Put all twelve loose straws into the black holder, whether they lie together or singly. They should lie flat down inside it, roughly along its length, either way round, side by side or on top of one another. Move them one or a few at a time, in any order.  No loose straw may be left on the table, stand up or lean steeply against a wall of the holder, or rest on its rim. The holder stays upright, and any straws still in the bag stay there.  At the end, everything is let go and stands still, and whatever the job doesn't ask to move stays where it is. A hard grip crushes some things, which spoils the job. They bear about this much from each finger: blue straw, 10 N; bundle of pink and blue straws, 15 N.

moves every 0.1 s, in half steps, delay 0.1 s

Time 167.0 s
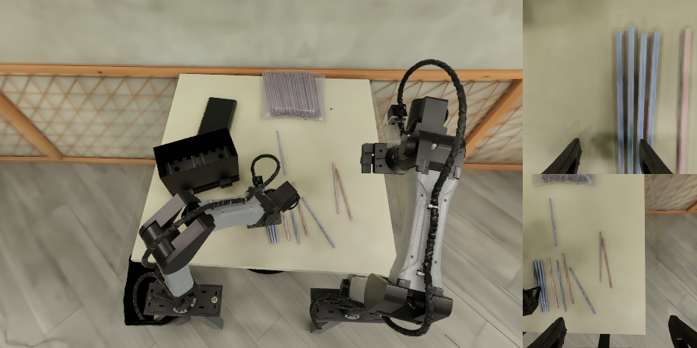C560 R571662353500587549600501497093 L498735350493592538599501516054

L493488513512496505500
L495490510510498505500
L497490508508498503500
L499492506
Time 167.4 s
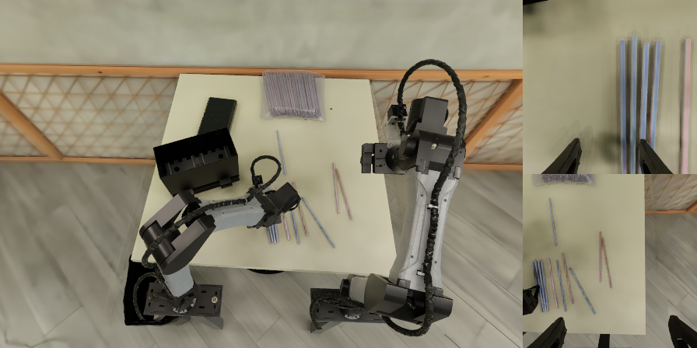C560 R571662353500587549600501497093 L497734352490590542598502518054

L500494504
L502496502
L504496500
L504498500
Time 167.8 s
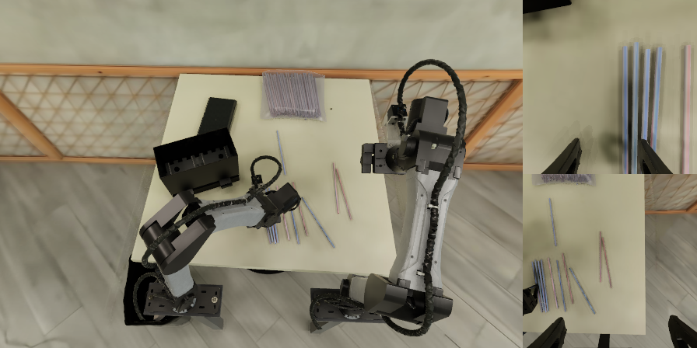C560 R571662353500587549600501497093 L496734352489589543598503518054

L504498500
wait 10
L504506506500502496500
L507514509502504496500
L505518508
L500524500
L492530495494502504500
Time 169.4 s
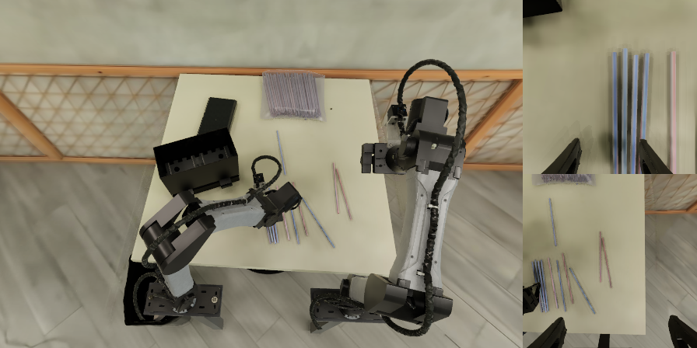C560 R571662353500587549600501497093 L499733354493589546598499517054

L489534491493502507500
L487536489493502507500
L485538489493502507500
L485536487493502507500
